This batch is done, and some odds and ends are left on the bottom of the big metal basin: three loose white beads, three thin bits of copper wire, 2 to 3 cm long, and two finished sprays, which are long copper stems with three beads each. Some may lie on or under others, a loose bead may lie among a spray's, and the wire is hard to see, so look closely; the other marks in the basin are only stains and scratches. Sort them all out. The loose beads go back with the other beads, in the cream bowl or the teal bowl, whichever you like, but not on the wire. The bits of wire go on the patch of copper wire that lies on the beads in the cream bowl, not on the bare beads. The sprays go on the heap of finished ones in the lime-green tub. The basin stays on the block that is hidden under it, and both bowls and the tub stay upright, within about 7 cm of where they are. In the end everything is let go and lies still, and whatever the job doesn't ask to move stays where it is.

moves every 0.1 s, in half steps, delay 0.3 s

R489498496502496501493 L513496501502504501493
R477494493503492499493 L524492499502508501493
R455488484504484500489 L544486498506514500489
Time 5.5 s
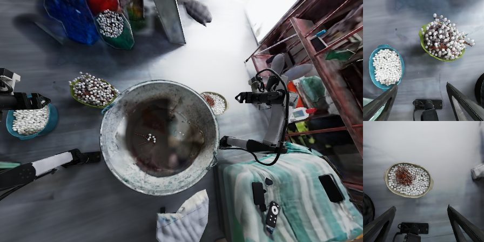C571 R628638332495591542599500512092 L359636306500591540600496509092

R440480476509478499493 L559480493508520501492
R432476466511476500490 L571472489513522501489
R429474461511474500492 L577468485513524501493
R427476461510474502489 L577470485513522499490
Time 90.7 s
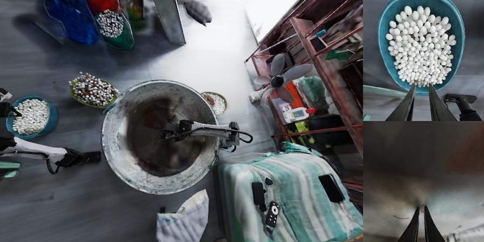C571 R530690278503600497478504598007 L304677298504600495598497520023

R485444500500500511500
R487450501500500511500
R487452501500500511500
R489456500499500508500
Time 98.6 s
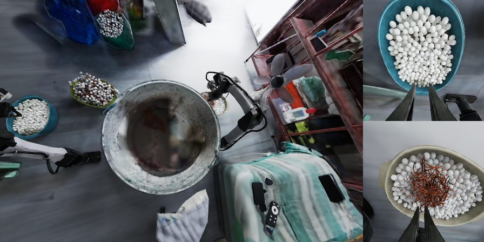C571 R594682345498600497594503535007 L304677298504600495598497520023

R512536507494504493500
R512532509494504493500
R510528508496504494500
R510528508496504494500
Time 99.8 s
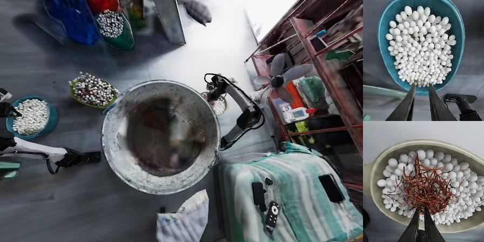C571 R595687346500600495595501532007 L304677298504600495598497520023

R499500502500500500517
R499500502500500500509
hold
hold
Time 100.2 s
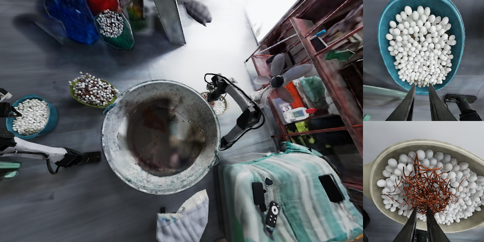C571 R595687346501600495595501532019 L304677298504600495598497520023

hold
R499476502
R499456502
R492420503507492503500
R486394507513484505500
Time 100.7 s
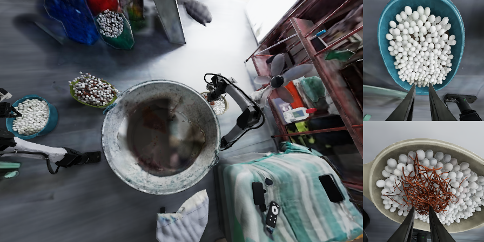C571 R595688346501600495595501532024 L304677298504600495598497520023

R478384500523470507500
R471380497530460510500
R470382484532454511500
R465376480537448510500
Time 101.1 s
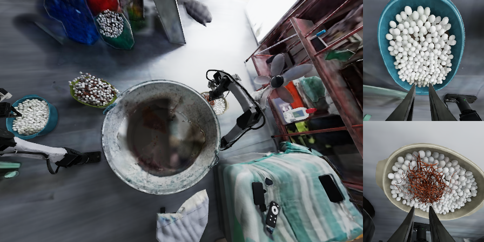C571 R595678346501600495594501534024 L304677298504600495598497520023

R465378475537448510500
R466382472537448510500
R465384469539450511500
R465384464539450511500
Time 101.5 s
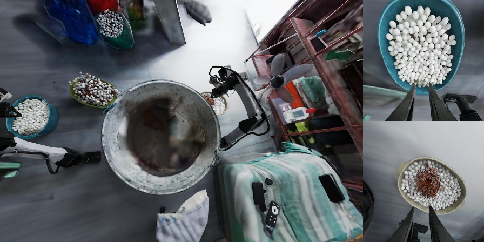C571 R593663346497600508586499551024 L304677298504600495598497520023

R460384459538448513500
R456384454538448513500
R452390449536448512500
R447396443534448511500
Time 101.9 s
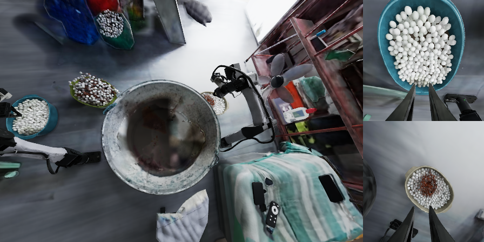C571 R589649344490597524574491567024 L304677298504600495598497520023

R445404437533446509500
R445410433531446508500
R443422428528446507500
R442430423526446506500
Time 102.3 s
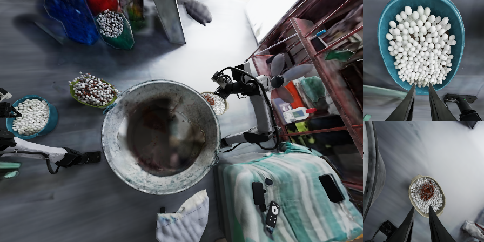C571 R583636339479591536558482580024 L304677298504600495598497520023

R442448419521444502500
R441460416517444500500
R443478415514444497500
R447488417510446496500
